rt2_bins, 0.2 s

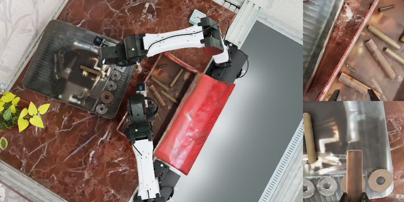R 374 -64 176, 42 0 -91, 4 -100 2, 17. L 201 37 129, 26 -44 -86, -86 -50 0, 32. Camera 102 123 1292, 6 -10 -99, -86 -51 0

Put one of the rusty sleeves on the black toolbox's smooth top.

0 139 136 128 127 129 132 255 120 110 124 128 128 109 168
